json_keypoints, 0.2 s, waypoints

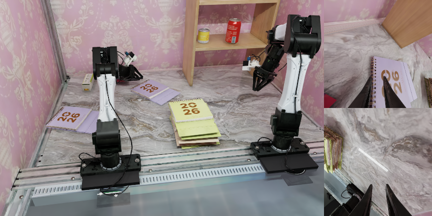R 293 -338 106, -10 37 -92, 48 -79 -37, 30. L 580 172 50, 26 -81 -52, -67 -54 51, 25. Camera -635 224 657, 83 -12 -55, -14 -99 0
{"right": {"points": [305.3, -382.6, 217.1, 281.3, -318.1, 115.7, 305.0, -357.5, 97.2]}, "left": {"points": [549.3, 269.0, 112.6, 565.1, 159.3, 61.2, 595.3, 183.9, 38.0]}}

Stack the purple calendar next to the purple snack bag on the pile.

{"right": {"points": [305.3, -382.5, 217.4, 281.3, -318.2, 115.8, 304.9, -357.4, 97.4]}, "left": {"points": [548.5, 273.8, 94.1, 563.2, 164.0, 42.6, 593.4, 189.2, 18.3]}}
